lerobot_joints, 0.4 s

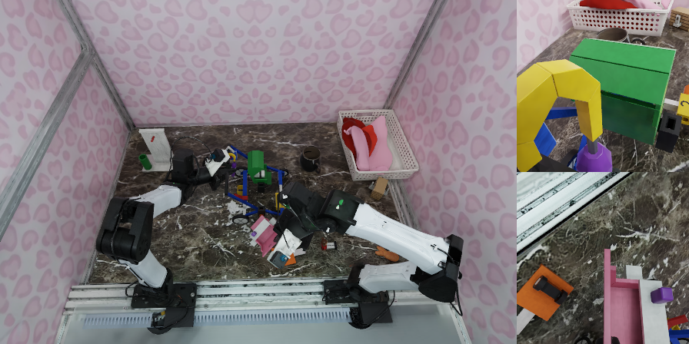R joints 59 68 69 -64 -14 -86, 102 -50 223, 0 50 -87, 52 74 42, 4. L joints -13 94 47 21 46 25, 385 93 166, 45 -84 -30, -89 -45 -8, 15. Camera -178 11 986, 55 -1 -83, -2 -100 0
{"right_j1.pos": 59.0, "right_j2.pos": 68.4, "right_j3.pos": 68.9, "right_j4.pos": -64.5, "right_j5.pos": -14.5, "right_j6.pos": -86.3, "right_grip.pos": 4, "left_j1.pos": -12.9, "left_j2.pos": 93.9, "left_j3.pos": 47.2, "left_j4.pos": 21.5, "left_j5.pos": 45.9, "left_j6.pos": 24.6, "left_grip.pos": 16}

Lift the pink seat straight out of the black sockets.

{"right_j1.pos": 59.0, "right_j2.pos": 68.4, "right_j3.pos": 68.9, "right_j4.pos": -64.5, "right_j5.pos": -14.5, "right_j6.pos": -86.3, "right_grip.pos": 0, "left_j1.pos": -12.0, "left_j2.pos": 95.5, "left_j3.pos": 48.5, "left_j4.pos": 21.5, "left_j5.pos": 46.2, "left_j6.pos": 24.7, "left_grip.pos": 0}
